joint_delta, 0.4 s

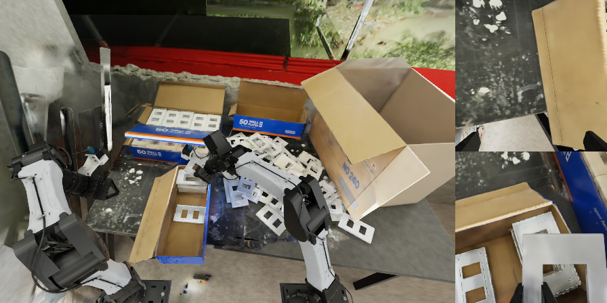R joints 42 121 104 -36 -18 -22, 376 119 140, 22 61 -76, 94 -35 0, 16. L joints 38 86 83 -81 24 47, 257 402 196, 31 -26 -91, -21 -96 20, 88. Camera -104 18 841, 65 -1 -76, 2 -100 3

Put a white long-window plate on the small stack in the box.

R502593657382444391484 L500500500500500500501
